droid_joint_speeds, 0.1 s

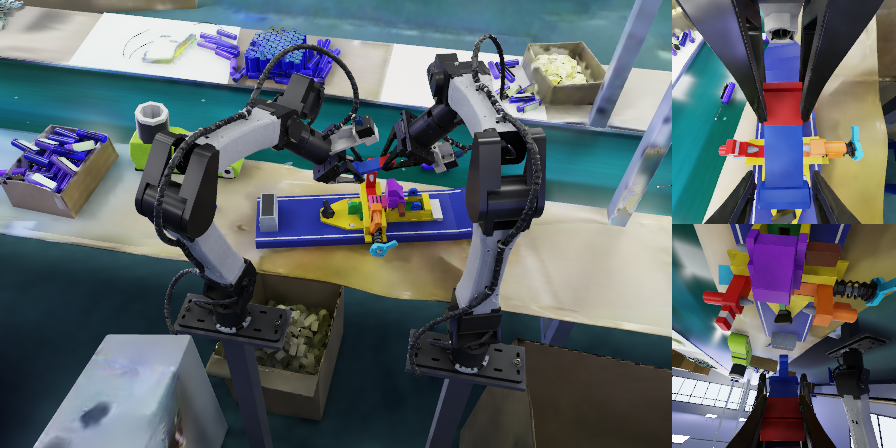R joints 17 93 85 -70 -38 93, 282 -26 199, -3 63 -77, -96 -25 -16, 26. L joints -18 73 54 -35 36 51, 272 29 175, 28 -71 -65, -96 -23 -16, 46. Camera -579 -89 970, 66 12 -74, 19 -98 0

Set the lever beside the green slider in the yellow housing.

[-0.23, 0.17, 0.28, -0.35, 0.11, -0.28, 1.00, 0.00, 0.00, 0.00, 0.00, 0.00, 0.00, 0.50]
